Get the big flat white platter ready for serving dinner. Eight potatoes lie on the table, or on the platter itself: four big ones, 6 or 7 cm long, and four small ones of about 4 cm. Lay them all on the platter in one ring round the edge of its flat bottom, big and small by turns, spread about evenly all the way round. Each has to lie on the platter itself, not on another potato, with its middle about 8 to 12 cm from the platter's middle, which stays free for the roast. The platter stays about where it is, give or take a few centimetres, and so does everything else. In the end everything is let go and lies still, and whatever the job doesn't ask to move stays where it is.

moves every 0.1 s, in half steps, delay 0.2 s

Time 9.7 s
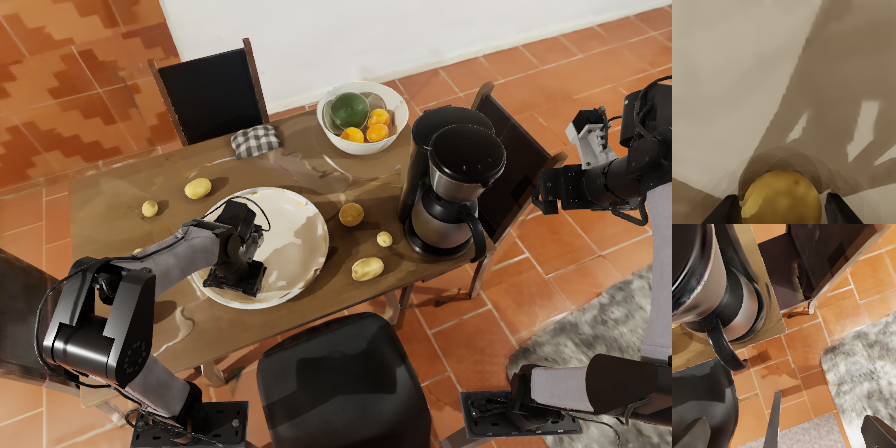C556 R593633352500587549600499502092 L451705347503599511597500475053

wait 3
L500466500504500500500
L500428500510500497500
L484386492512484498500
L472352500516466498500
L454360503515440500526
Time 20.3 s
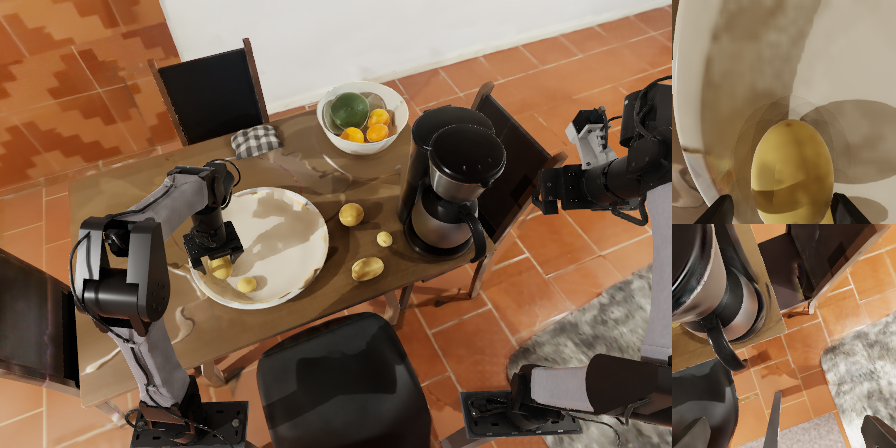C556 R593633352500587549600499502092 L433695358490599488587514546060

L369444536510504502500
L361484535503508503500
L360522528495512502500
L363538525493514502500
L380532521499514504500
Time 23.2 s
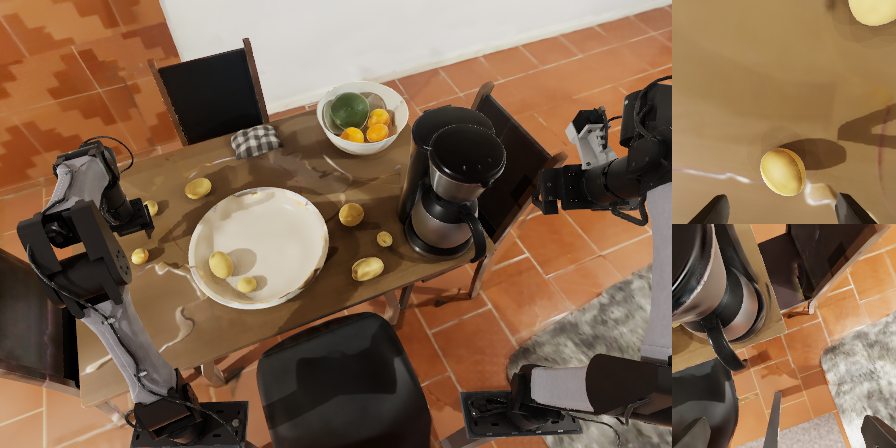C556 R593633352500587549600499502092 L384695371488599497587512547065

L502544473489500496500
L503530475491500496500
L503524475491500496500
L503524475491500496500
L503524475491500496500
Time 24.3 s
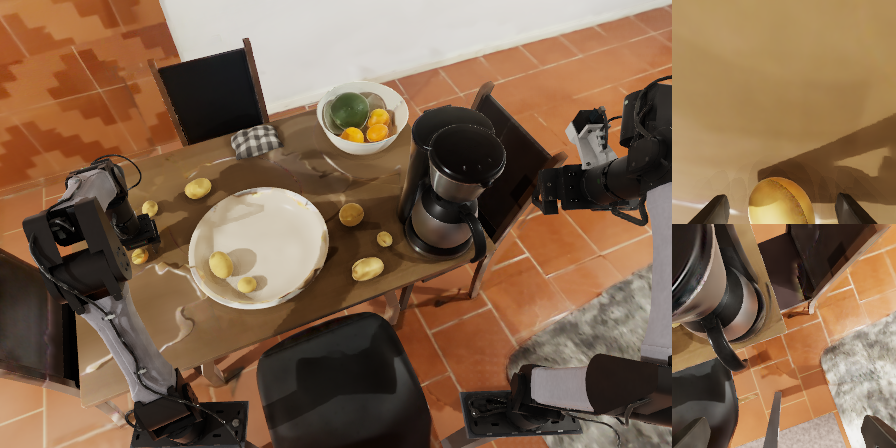C556 R593633352500587549600499502092 L385705368491599492588512547055

L500500500500500500463
L500500500500500500463
L500500500500500500463
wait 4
L503456503506500502490
L505414509511500504490
L542378519513496505490
L572348541520492508490
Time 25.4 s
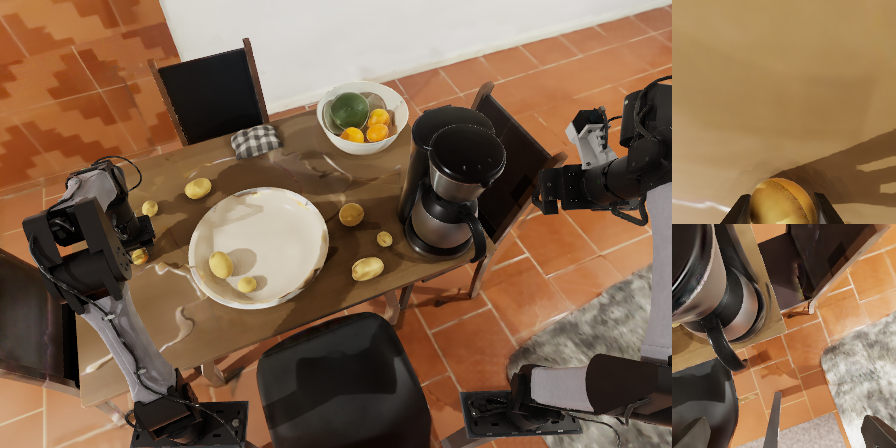C556 R593633352500587549600499502092 L385705366491599489588513546037

L615372556521484506490
L647412558517476505490
L657474549510468502490
L654510546506462500490
L629538538505462498490
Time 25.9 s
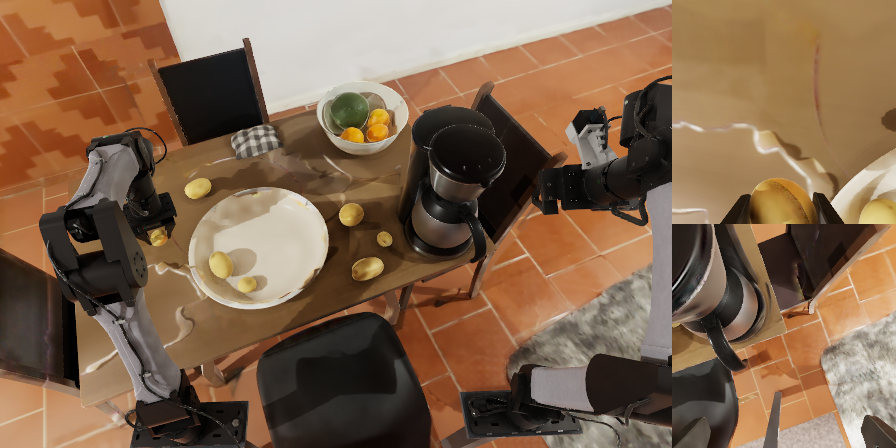C556 R593633352500587549600499502092 L405688371490599490587514548037

L610558533503464497490
L579558523506470496490
L558560510501478496490
L537548500500484496490
L524538499500488496490
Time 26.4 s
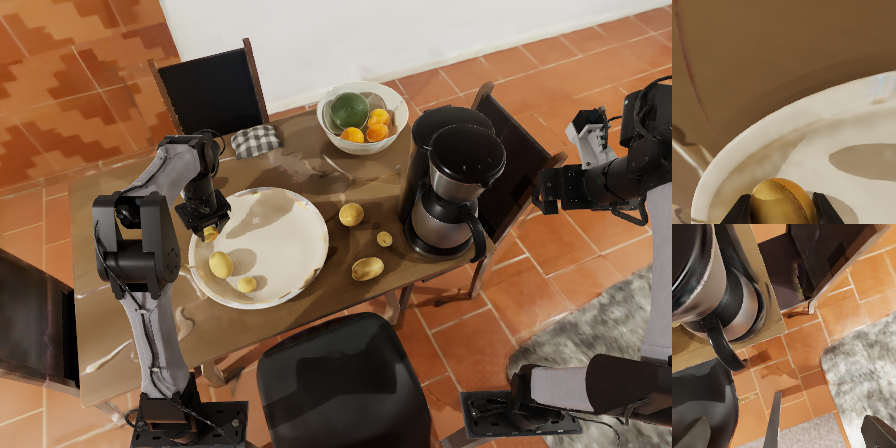C556 R593633352500587549600499502092 L427698377490599490579514560037

L520520499500492496490
L518508498500494496490
L518504498
L517502500
L513502499
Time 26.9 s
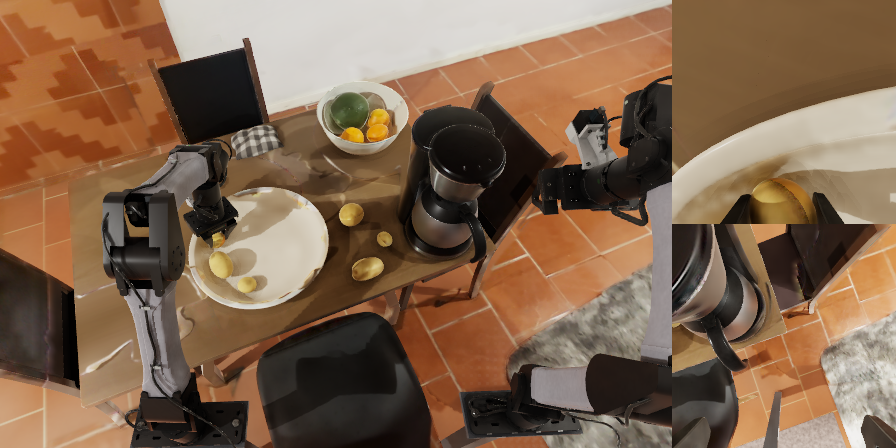C556 R593633352500587549600499502092 L428703377490599489576515564037

L507502498
L507502498500498496516
L506502500499498497516
L506502500501498498514
L506502500
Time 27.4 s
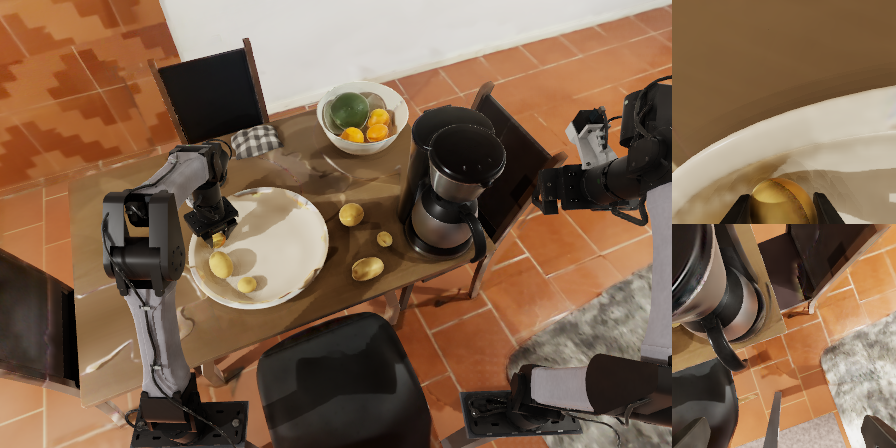C556 R593633352500587549600499502092 L428703377490599489575514564045

L506502500
L506500500
L506500500
L506500500
L504500500
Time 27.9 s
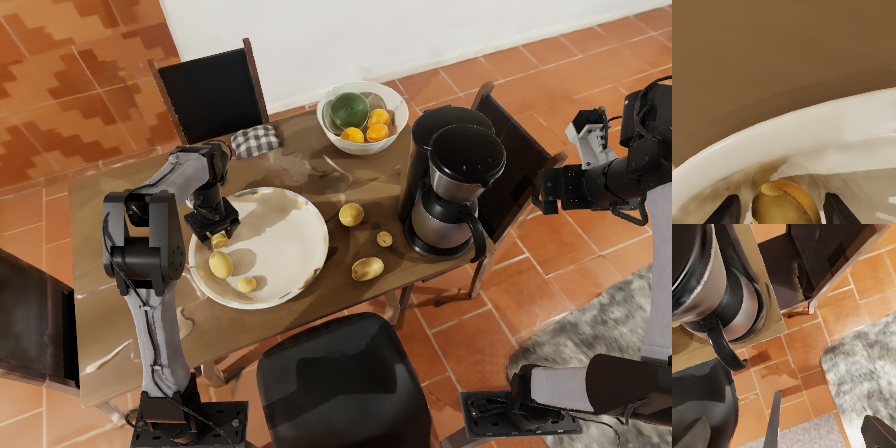C556 R593633352500587549600499502092 L429704377491599489575514565052

hold
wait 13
L499456508504502500500
L499412514511502500500
L483384543518518503500
L469368567525536508500
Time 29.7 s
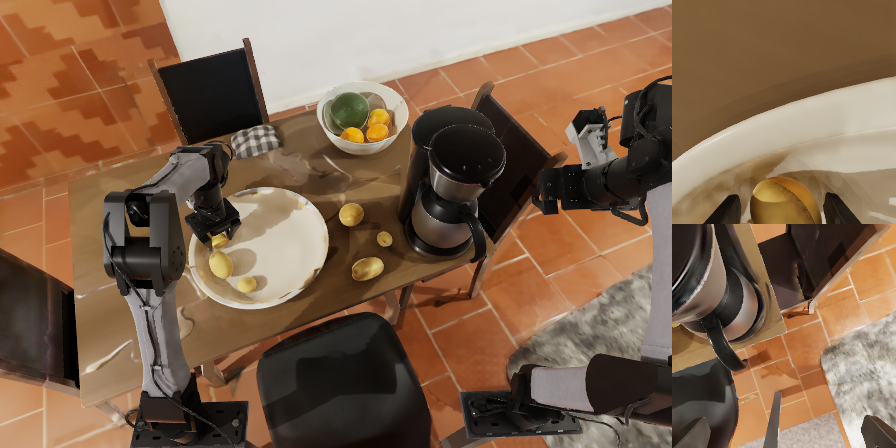C556 R593633352500587549600499502092 L429702376491599486575516565052

L456392573526562515529
L443422568525580523529
L436454559520592525514
L434462558522598526500
L435472550521600523500
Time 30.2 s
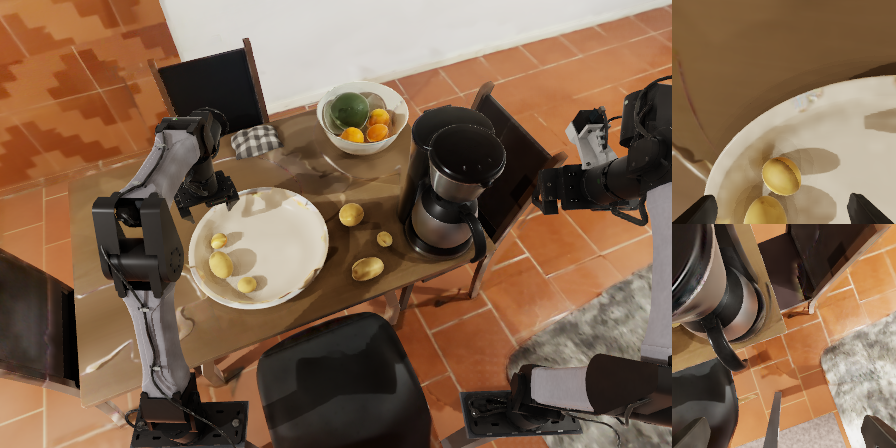C556 R593633352500587549600499502092 L427687387487599504590510542080

L440484538517600522500
L442500537515602517500
L450510538515604510500
L458512546517604505500
L466516553520604499500
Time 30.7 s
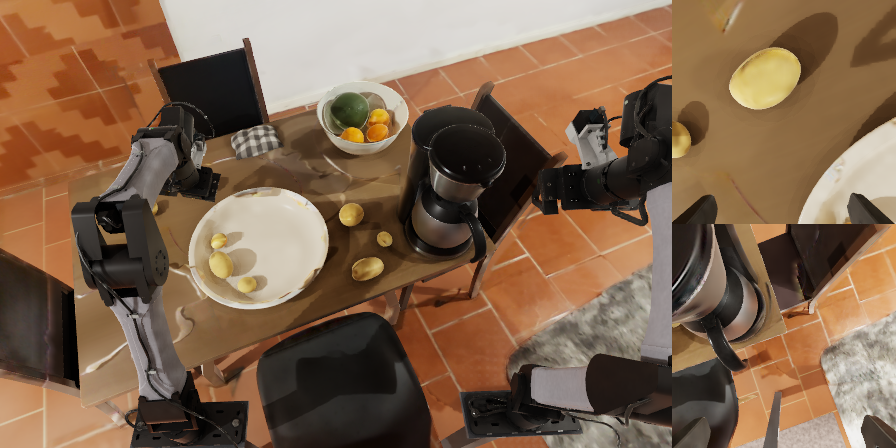C556 R593633352500587549600499502092 L415687399486594530598518489080

L482528546514584497500
L496542543509564495500
L506524533508542497500
L505500526510526497500
L498488521509514499500
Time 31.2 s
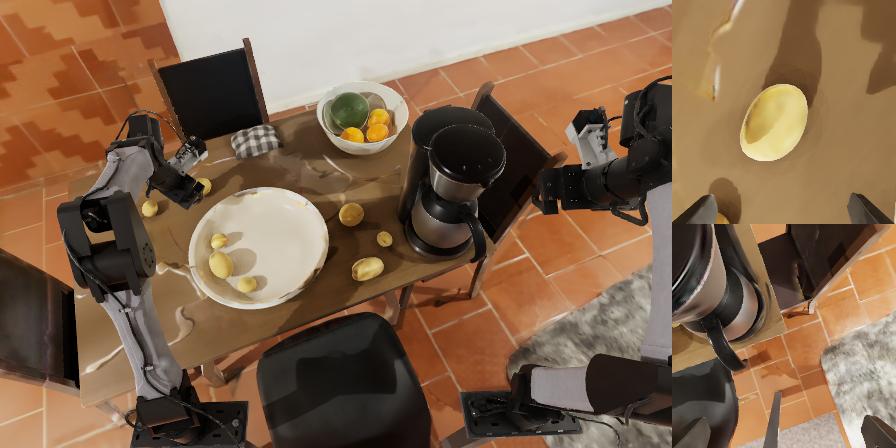C556 R593633352500587549600499502092 L409693405505592539582519446080

L495488517507508498500
L492488516507504498500
L492488516507504498500
L491494512
L495500507
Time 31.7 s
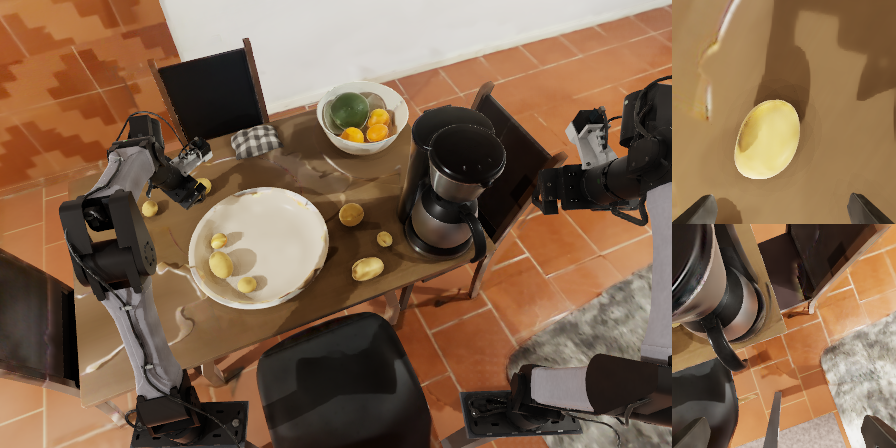C556 R593633352500587549600499502092 L410692406509591541578520441080

L499504504
L500504500
hold
hold
hold
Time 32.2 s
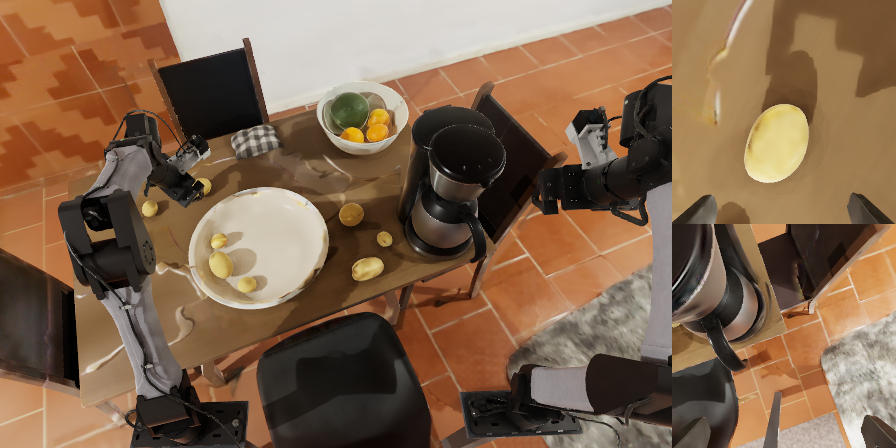C556 R593633352500587549600499502092 L410692407510590543577520440080

L498512510
L500526522
L501550535
L504568538
L508560529
L510544519
L508516512
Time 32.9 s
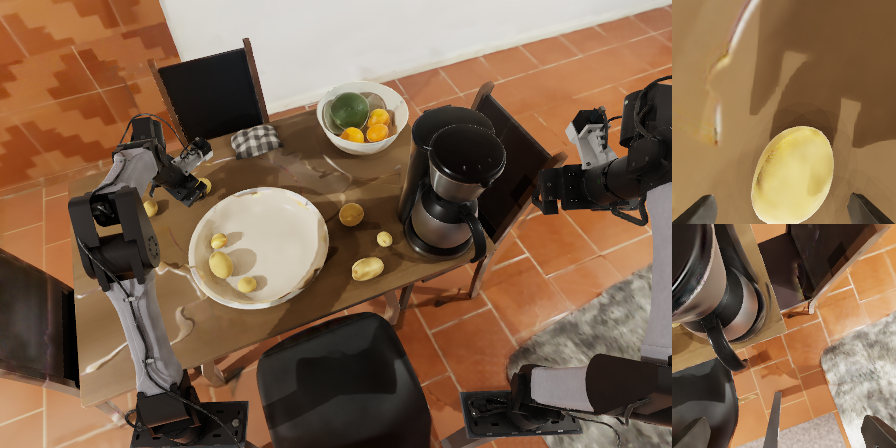C556 R593633352500587549600499502092 L408700413510590543577521440080

L507500509
L509498506
L509500504
L509500504
L509500504
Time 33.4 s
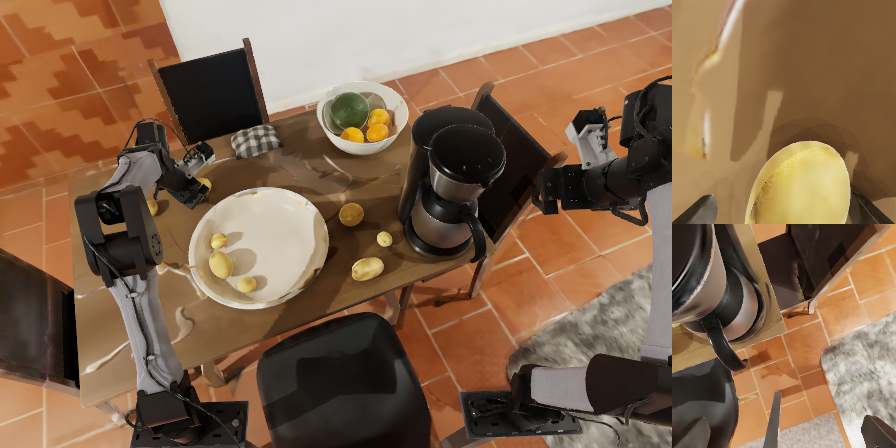C556 R593633352500587549600499502092 L408704415510590543577520440080

L507502503
L504504500
L500504500497498501460
L496504499497498501460
L497502497497498501460
L498502495497500501460
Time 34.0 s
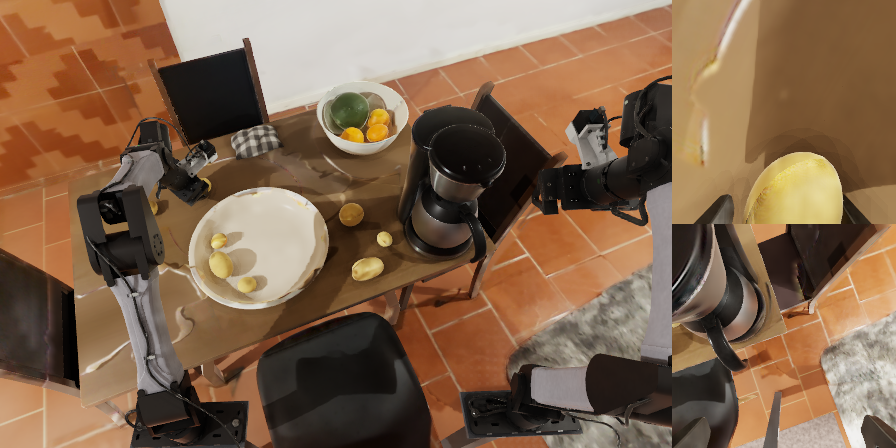C556 R593633352500587549600499502092 L410704416510590543578520440055

L500502496497500501460
L500502496499500502460
hold
hold
hold
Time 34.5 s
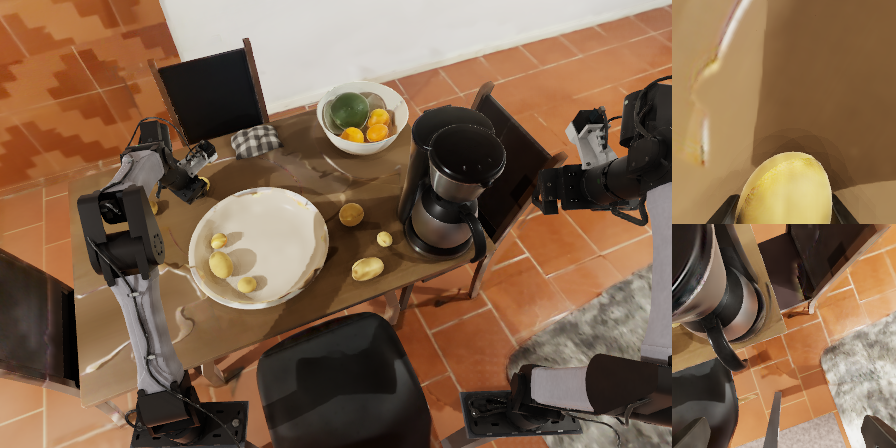C556 R593633352500587549600499502092 L409704416510590543578520441050

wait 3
L501502496
L501502496
L503454497504500500490
L504404500510500502490
L529368481510498502490
L551336475516496502490
L587354455517490500490
L610400434512484496490
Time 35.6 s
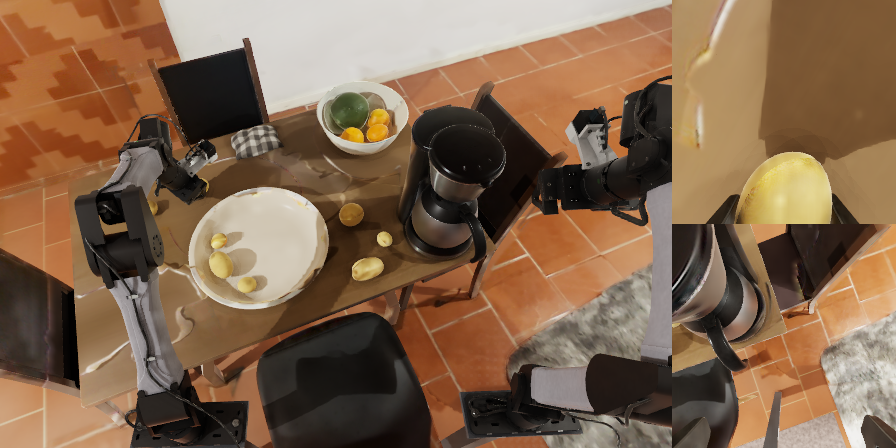C556 R593633352500587549600499502092 L413695411508591541578520440050

L614478423502480494490
L604528421495476496490
L578550434497476497490
L555548449501476498490
L529532471505480498490
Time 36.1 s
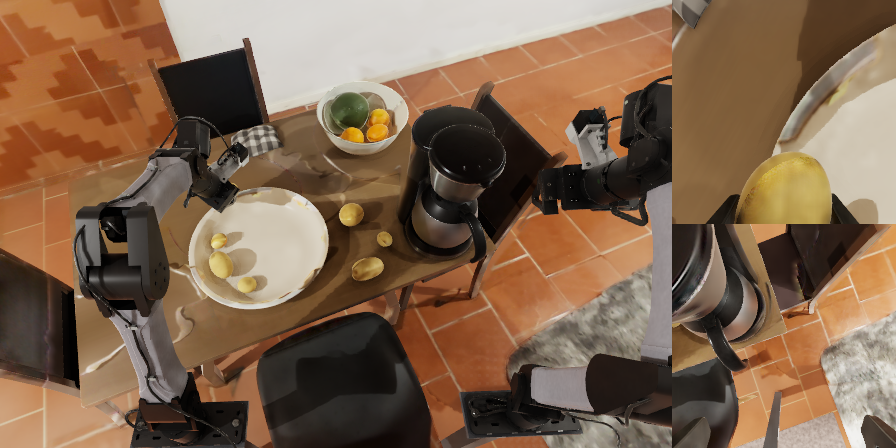C556 R593633352500587549600499502092 L436692397506591542580520444050

L516522487507484498490
L504508500509488499490
L502500505507492498490
L500496504505494498490
L500496504
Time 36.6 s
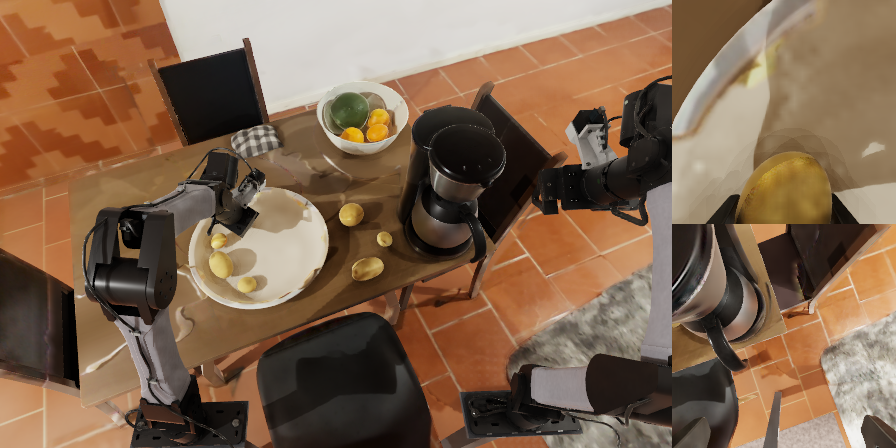C556 R593633352500587549600499502092 L442703390502591542584521450050

L499496502
L499496502
L494496504
L490496504
L490496504501498498520
L492496503501500498520
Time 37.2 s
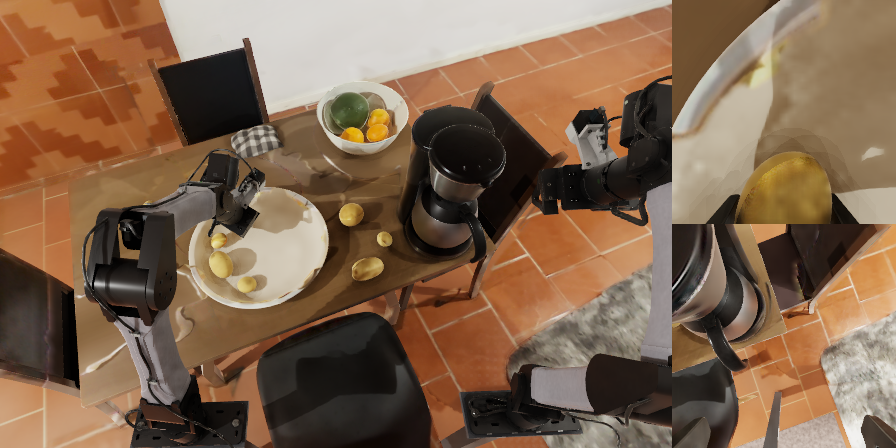C556 R593633352500587549600499502092 L443703391502590543585521452050

L495496502501500498517
L495496502
L494496504
L496494505
L496494505
L496494505
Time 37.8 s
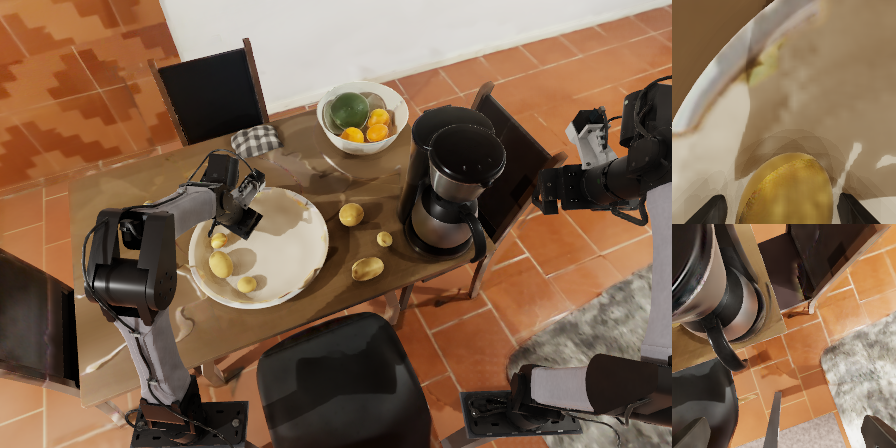C556 R593633352500587549600499502092 L442703390502590543585521452068

L498494506
L500494504
L502494505
L503494503
L503494503
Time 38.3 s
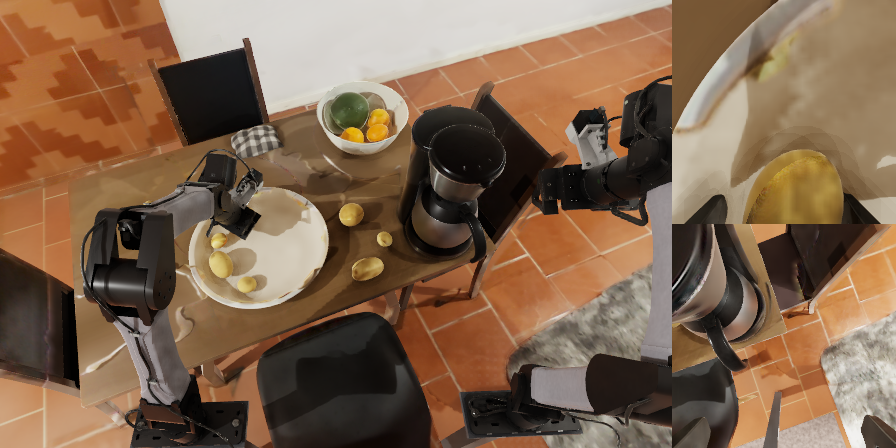C556 R593633352500587549600499502092 L441703391502590543585521452068

L503494503
L503494503
L503496503
L502496505
L502494505
L501496503
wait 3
L502458490506500500500
L503416482511500500500
L467386474511494500500
L434380472509486499500
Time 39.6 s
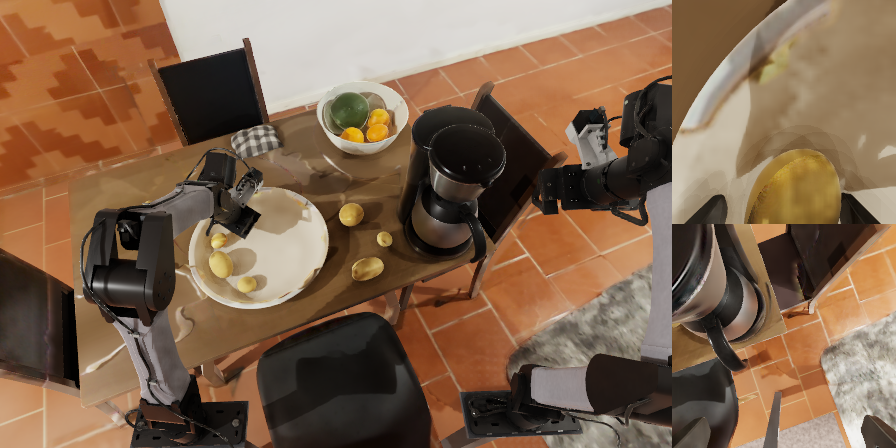C556 R593633352500587549600499502092 L441699390502590543585521452068

L389408486500468500500
L364434502494456498500
L351472518487444495500
L345508527481436493500
L347548532476434490500
